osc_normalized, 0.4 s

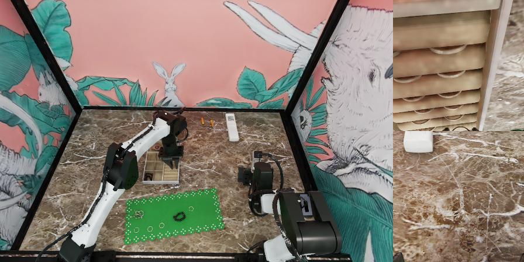R 356 -312 57, 83 -10 -55, -7 -99 8, 91. L 370 28 39, -29 -12 -95, 1 -99 12, 18. Camera -111 -60 884, 63 -1 -78, 1 -100 2

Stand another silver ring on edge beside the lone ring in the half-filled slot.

[0.000, 0.000, 0.000, 0.000, 0.000, 0.000, -1.00, -0.005, 0.001, 0.010, -0.004, 0.003, 0.000, 0.71]
